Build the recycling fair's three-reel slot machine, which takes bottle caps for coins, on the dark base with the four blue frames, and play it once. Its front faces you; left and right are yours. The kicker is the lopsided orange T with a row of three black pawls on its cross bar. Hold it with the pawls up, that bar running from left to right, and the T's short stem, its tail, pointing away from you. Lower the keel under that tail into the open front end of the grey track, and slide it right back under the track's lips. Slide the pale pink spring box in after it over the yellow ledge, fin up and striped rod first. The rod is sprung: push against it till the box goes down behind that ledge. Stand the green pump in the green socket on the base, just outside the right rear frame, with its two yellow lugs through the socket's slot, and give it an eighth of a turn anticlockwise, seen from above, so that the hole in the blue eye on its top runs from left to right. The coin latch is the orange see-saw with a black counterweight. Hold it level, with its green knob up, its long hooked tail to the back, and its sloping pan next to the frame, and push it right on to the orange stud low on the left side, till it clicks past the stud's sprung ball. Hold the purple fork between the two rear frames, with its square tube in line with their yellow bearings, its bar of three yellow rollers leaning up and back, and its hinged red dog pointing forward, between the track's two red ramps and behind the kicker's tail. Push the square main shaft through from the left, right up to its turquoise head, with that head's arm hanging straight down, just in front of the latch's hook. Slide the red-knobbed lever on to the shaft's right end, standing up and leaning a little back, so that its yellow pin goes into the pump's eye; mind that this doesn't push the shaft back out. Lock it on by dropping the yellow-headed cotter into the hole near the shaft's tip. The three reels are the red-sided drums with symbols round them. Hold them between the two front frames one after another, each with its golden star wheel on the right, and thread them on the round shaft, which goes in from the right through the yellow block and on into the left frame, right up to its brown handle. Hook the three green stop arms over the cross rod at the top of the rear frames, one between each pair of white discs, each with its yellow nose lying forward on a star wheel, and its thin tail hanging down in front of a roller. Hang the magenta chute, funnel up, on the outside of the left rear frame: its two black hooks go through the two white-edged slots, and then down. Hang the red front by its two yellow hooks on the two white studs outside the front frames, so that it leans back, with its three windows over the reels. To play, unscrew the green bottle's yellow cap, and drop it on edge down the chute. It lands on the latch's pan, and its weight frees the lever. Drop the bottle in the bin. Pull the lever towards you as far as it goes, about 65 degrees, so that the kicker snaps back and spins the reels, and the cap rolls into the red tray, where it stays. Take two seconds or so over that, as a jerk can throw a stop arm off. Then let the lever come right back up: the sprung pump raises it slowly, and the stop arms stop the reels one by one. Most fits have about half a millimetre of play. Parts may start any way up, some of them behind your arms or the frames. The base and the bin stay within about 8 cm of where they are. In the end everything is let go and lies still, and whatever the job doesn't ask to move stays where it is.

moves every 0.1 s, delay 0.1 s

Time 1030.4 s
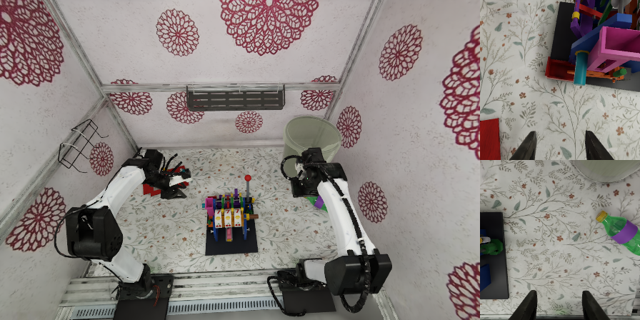C549 R560665347498594533600500504043 L440681357556582511519500402043

L461521521497498508492
L461521521496498508500
L461521520496498508492
L461522520495497508492
L461522518495497508500
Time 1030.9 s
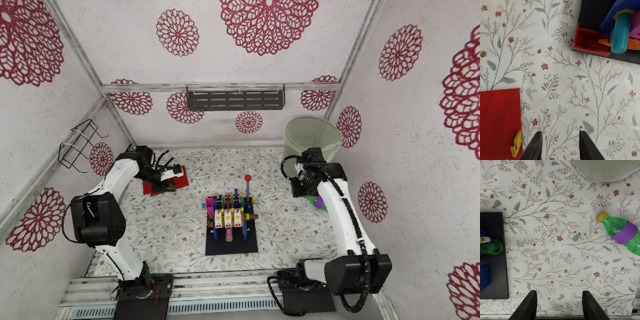C549 R560665347498594533600500504043 L424687368547587514526501403028

L461522519495497508500
L461522518495497508500
L462522517495497508500
L463522516495497507500
L464522515494497507500
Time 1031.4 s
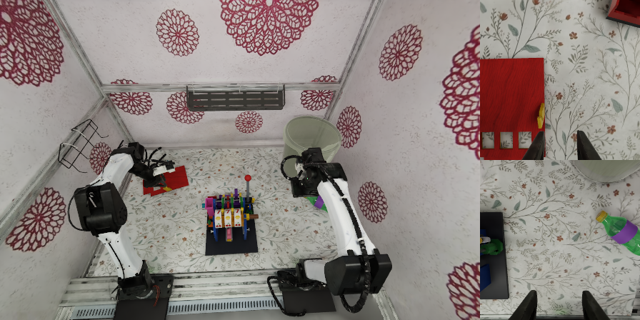C549 R560665347498594533600500504043 L409692377538591516533502406028

L469520512494498506500
L474519508494499505500
L487523502494500503500
L496526499495501502500
L502528498495502501500
